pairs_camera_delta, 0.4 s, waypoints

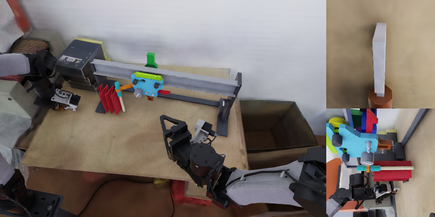R 8 60 616, -52 -62 58, 10 63 77, 90. L -431 -7 812, -9 53 84, -10 84 -54, 15. Camera 673, 0 -58 -81

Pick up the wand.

R: position x=+113 y=-19 z=-98 rotation rx=-16.1 ry=+12.5 rz=-3.7 grip=+2 | L: position x=+62 y=-15 z=-81 rotation rx=+10.1 ry=+3.5 rz=-19.4 grip=-15
